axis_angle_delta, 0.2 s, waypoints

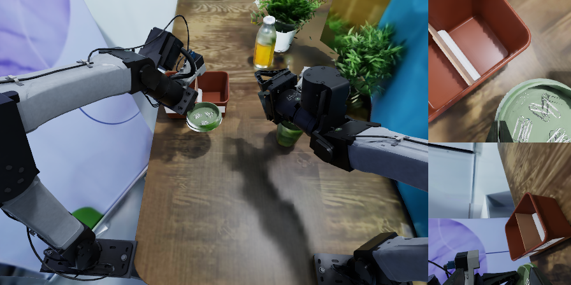R 368 -80 215, 81 52 -26, -14 -25 -96, 57. L 370 97 131, 37 -35 -86, -57 -82 9, 3. Camera -70 -8 644, 53 6 -84, 6 -100 -3

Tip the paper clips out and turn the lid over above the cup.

right position: 0.8 2.4 -1.9; rotation: 0.88 0.44 0.18 6.1; gripper: 5.5
left position: 4.5 -0.9 2.1; rotation: -0.92 0.11 0.39 2.8; gripper: 0.1
